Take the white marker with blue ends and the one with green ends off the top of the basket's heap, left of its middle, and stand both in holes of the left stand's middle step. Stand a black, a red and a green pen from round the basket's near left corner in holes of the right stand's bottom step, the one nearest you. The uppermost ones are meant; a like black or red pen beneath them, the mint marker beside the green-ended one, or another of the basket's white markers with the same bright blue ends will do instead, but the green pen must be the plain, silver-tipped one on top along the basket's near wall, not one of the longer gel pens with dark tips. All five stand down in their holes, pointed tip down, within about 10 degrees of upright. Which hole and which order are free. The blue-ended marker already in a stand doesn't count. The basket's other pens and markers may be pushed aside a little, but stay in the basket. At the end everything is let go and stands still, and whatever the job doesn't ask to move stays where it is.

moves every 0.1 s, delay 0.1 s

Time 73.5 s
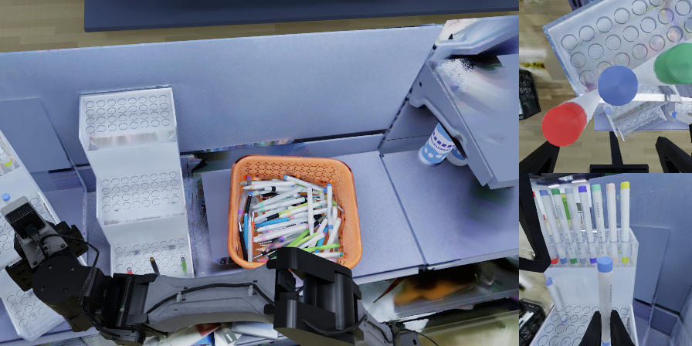C558 R425659325433505574574505567010 L397651319493590543598498519092

R500493500500500504492
R500497500
hold
hold
hold
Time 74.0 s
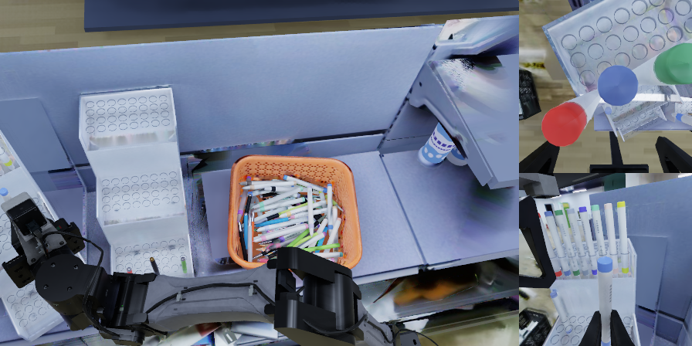C558 R425656325432501574573509567010 L397651319493590543598498519092

hold
R499505501500500498492
R498509502
R496518502500500496492
R494526501500500494492
R495525500500500494492
R496521500500500495492
R497517500500500496492
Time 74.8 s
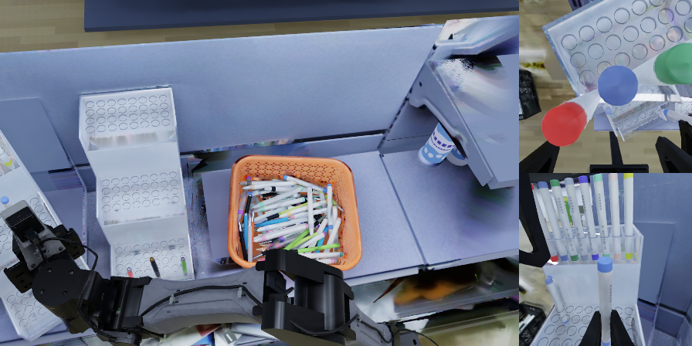C558 R423663325433504574574506567010 L397651319493590543598498519092

R498517500500500495492
R498514500500500496492
R499516500500500495492
R499518500500500494492
R499520500500500494492
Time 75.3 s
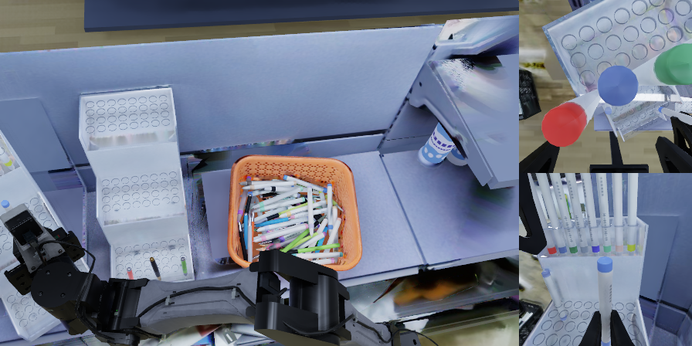C558 R422666325433506574574504567010 L397651319493590543598498519092

R499520500500500494492
R499519500500500494492
R499520500500500494492
R499519500500500494492
R500515500500500495492
